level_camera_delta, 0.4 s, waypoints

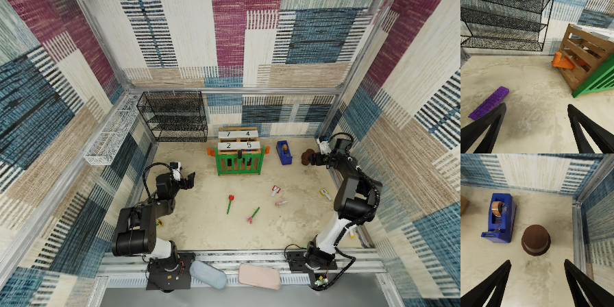R 460 773 605, -11 71 70, 99 1 14, 80. L -259 785 514, 25 34 91, 97 -12 -22, 93. Camera 897, -2 77 64, 100 2 0

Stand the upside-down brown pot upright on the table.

R500498507500498500499
